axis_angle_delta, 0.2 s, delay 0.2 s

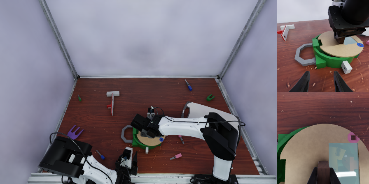R 253 -1 71, 50 -3 -87, -5 -100 1, 16. L 122 98 79, 94 -25 -24, -26 -97 1, 43. Camera -155 47 862, 66 2 -75, 1 -100 -2

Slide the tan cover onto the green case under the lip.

right position: -0.1 0.6 0.0; rotation: 0.74 0.63 0.21 0.6; gripper: 0.0
left position: 0.0 0.0 0.0; rotation: 0.55 -0.83 0.03 0.1; gripper: 4.3
